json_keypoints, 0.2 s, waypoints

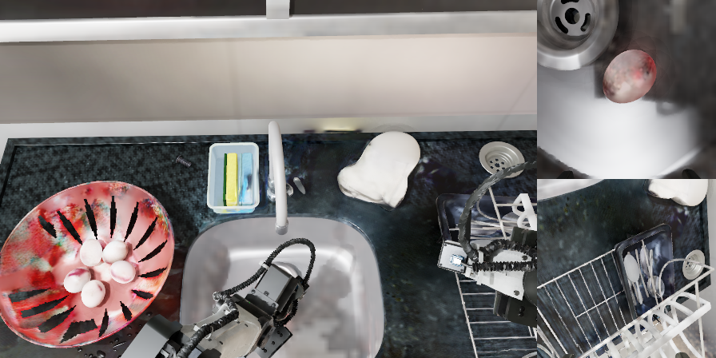R 276 -283 312, 47 -3 -88, 85 -26 46, 56. L 295 35 -59, 20 -8 -98, -73 -67 -10, 62. Camera 77 19 912, 49 0 -87, -2 -100 -1
{"right": {"points": [219.6, -279.3, 418.4, 243.7, -272.8, 295.0, 308.2, -292.4, 329.9]}, "left": {"points": [270.5, 45.0, 58.6, 264.7, 8.1, -62.5, 324.6, 62.9, -54.6]}}

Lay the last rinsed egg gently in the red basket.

{"right": {"points": [219.4, -279.2, 418.7, 243.4, -272.8, 295.3, 308.0, -292.5, 330.2]}, "left": {"points": [279.5, 36.9, 62.4, 276.1, -5.6, -57.1, 338.4, 47.3, -49.4]}}
